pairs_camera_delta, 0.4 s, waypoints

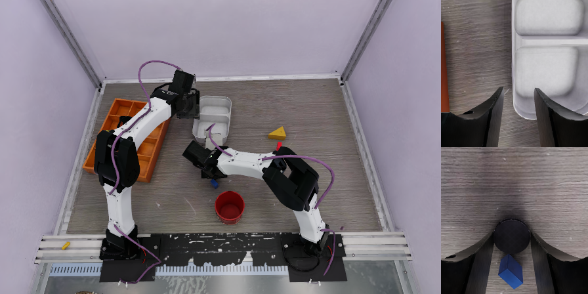R -23 95 1016, 1 -2 100, 100 -4 -1, 43. L -109 -126 1036, 18 -10 98, 98 2 -17, 36. Camera 952, -4 -49 -87

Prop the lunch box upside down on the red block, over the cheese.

R: position x=-3 y=+2 z=+2 rotation rx=+0.2 ry=-0.2 rz=+0.0 grip=+23 | L: position x=+0 y=+0 z=-1 rotation rx=+0.4 ry=+0.1 rz=+0.0 grip=+1
